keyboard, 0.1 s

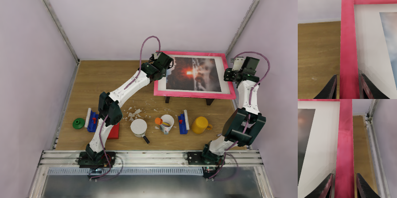R 459 718 602, 5 66 75, 100 -1 -6, 21. L 48 720 635, 5 65 76, 100 -1 -6, 21. Camera 950, 0 86 51, 100 0 0

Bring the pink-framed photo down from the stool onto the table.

R> a18 w1 x11 L> a18 s2 x11
